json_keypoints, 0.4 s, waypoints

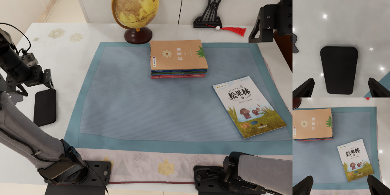R 272 -271 300, 48 1 -88, 1 -100 -1, 92. L 269 435 59, -2 3 -100, 33 -94 -3, 92. Camera -43 0 545, 51 5 -86, 5 -100 -3
{"right": {"points": [214.6, -271.9, 405.5, 271.3, -214.7, 300.3, 272.6, -326.7, 299.7]}, "left": {"points": [270.6, 432.1, 178.8, 287.5, 382.7, 57.2, 250.0, 488.2, 60.6]}}

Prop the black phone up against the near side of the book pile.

{"left": {"points": [266.4, 435.5, 166.2, 277.0, 383.3, 44.9, 240.1, 489.0, 48.0]}}
